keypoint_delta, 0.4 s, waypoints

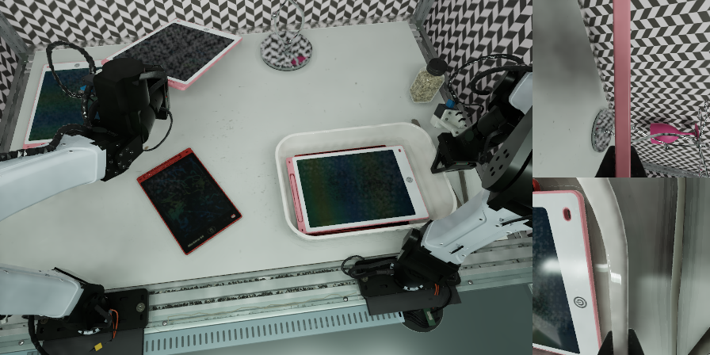R 373 642 358, -22 98 -1, 97 22 12, 7. L -213 502 498, 0 31 95, 12 -94 30, 6. Camera 704, 0 89 46, 100 0 0

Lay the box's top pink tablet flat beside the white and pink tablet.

R497510492504499484490497482 L446559535423510484430498487
